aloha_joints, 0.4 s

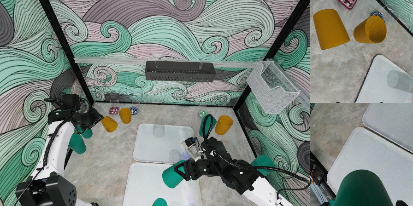R joints 38 63 58 -44 -25 20, 190 -66 219, 23 69 -68, 53 -68 -51, 64. L joints 14 90 90 -55 21 -26, 400 344 247, 60 -23 -77, 37 -77 52, 36. Camera -46 39 852, 69 3 -72, 5 -100 1
[0.252, 1.576, 1.567, -0.960, 0.373, -0.450, 0.39, 0.661, 1.094, 1.010, -0.768, -0.431, 0.347, 0.69]

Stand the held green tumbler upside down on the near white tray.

[0.295, 1.776, 1.833, -1.204, 0.178, -0.241, 0.39, 0.843, 1.068, 1.064, -0.952, -0.190, 0.251, 0.25]
